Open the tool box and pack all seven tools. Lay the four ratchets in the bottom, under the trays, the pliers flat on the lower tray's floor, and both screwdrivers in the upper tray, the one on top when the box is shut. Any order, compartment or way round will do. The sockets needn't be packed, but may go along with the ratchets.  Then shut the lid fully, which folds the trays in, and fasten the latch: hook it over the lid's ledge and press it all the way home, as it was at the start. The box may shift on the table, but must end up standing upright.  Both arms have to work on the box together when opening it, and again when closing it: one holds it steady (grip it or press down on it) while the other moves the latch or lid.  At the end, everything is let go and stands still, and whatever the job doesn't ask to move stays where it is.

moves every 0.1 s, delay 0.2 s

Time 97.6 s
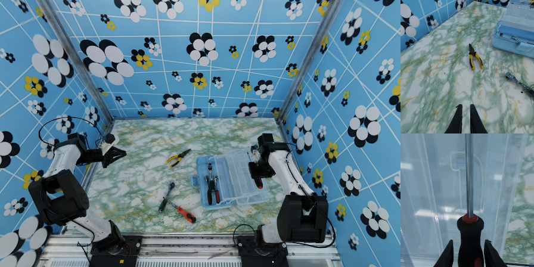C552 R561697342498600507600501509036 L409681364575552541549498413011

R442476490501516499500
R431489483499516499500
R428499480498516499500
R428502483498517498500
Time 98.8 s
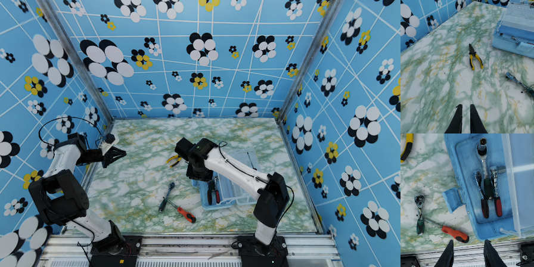C552 R493686335500599513598502482034 L409681364575552541549498413011

R445536486500513491500
R446537487500511490500
R451533492502507493500
R457527496503505496500
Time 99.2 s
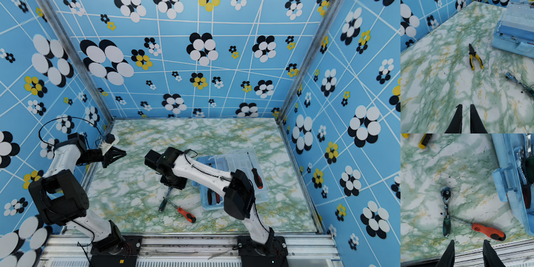C552 R468695330502599512596501472033 L409681364575552541549498413011

R481517499503503496500
R499509501502503494500
R511506500502502492500
R510506501502501493500
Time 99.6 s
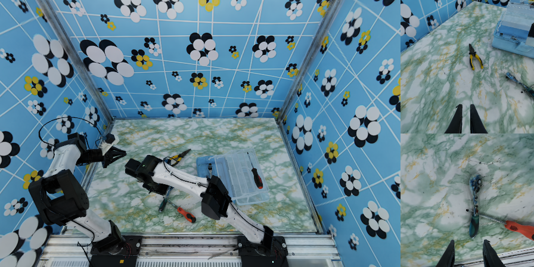C552 R452702329500599513595504469033 L409681364575552541549498413011

R510509501501500493500
R510509501501500493500
R509509500501500493500
R506508500501500495500
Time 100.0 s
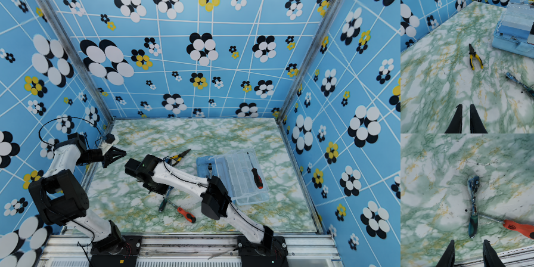C552 R453701329502599514595503467033 L409681364575552541549498413011

R503505499500500497500
hold
hold
hold
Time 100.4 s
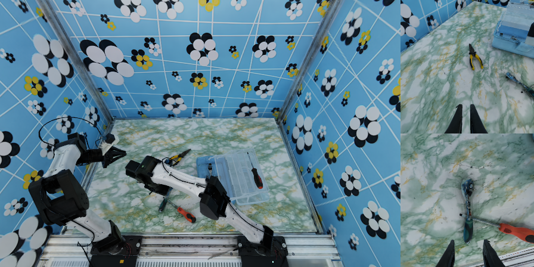C552 R454703329507599514594498467033 L409681364575552541549498413011

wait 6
R491514507502499505500
R483528514504499509500
R490542514503499506500
R495538515503500506500
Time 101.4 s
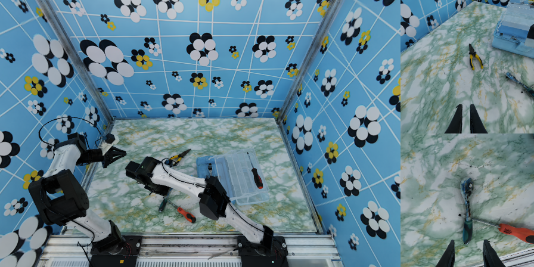C552 R454707329508599514594497467033 L409681364575552541549498413011

R496526514503499507500
R498518513502499506500
R497508514502500506500
R496503513502500506500
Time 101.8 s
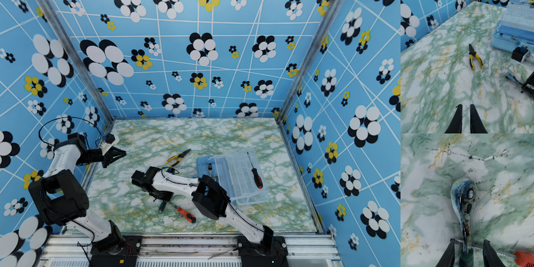C552 R456724329511599513594494468033 L409681364575552541549498413011

R499502509501499504500
R503504506
R504503505
R504503505
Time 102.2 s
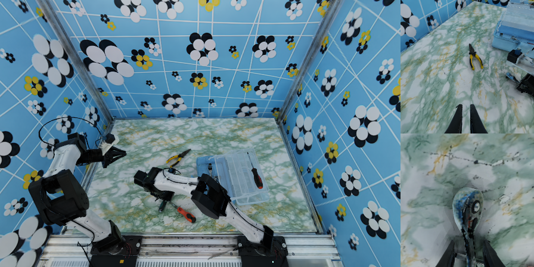C552 R455727331509599514595496467033 L409681364575552541549498413011

R503502505
R504502505
R504503505
R505502505
R504502505500500500468
